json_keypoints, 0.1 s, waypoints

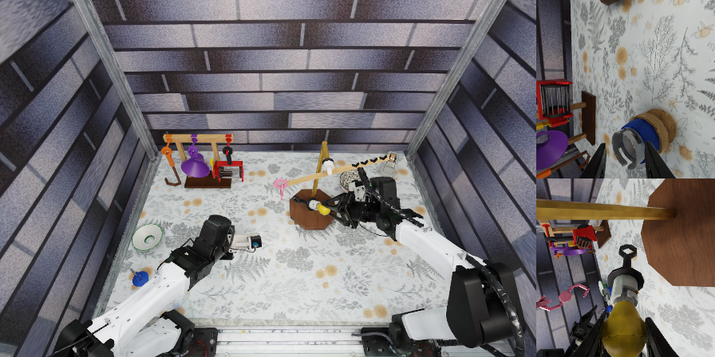R 345 -129 170, 44 74 -50, -24 -45 -86, 38. L 278 172 131, 71 -22 -67, -69 -6 -72, 34. Camera -120 59 893, 63 0 -78, 0 -100 0
{"right": {"points": [291.9, -218.1, 230.2, 351.4, -115.9, 194.6, 337.8, -141.7, 144.8]}, "left": {"points": [192.1, 199.0, 211.4, 258.8, 170.7, 111.9, 296.3, 174.1, 150.9]}}

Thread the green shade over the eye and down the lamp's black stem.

{"right": {"points": [297.1, -220.8, 238.1, 353.7, -128.4, 185.5, 349.1, -137.5, 168.3]}, "left": {"points": [175.3, 250.1, 197.8, 238.0, 259.5, 92.3, 277.3, 265.4, 130.5]}}
